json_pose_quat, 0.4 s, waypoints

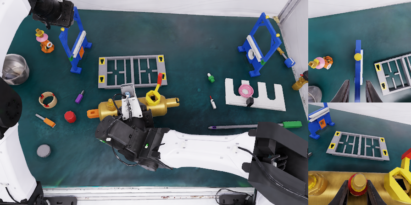R 282 51 113, 88 9 -46, 13 -99 6, 29. L 528 256 196, 51 -10 -86, -21 -98 -1, 23. Camera -14 21 724, 44 -5 -90, -2 -100 5
{"right": {"position": [0.282, 0.051, 0.113], "rotation": [0.007, -0.851, -0.073, -0.521], "gripper": 0.029}, "left": {"position": [0.528, 0.256, 0.196], "rotation": [0.026, 0.958, -0.102, 0.267], "gripper": 0.023}}

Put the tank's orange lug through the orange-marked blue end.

{"right": {"rotation": [0.008, -0.850, -0.073, -0.521], "gripper": 0.000}, "left": {"position": [0.535, 0.255, 0.177], "rotation": [0.024, 0.961, -0.098, 0.258]}}
